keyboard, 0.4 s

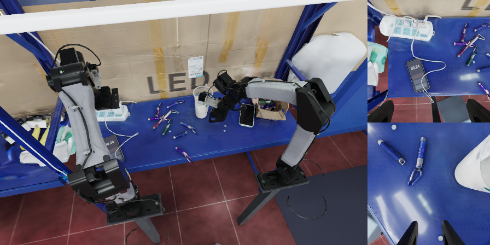R 128 720 591, -40 91 11, 38 5 92, 32. L -285 506 474, -7 87 48, 99 -1 17, 92. Camera 815, 0 79 62, 100 1 0

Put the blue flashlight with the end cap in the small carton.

R> a40 f12 s15 i1 q17
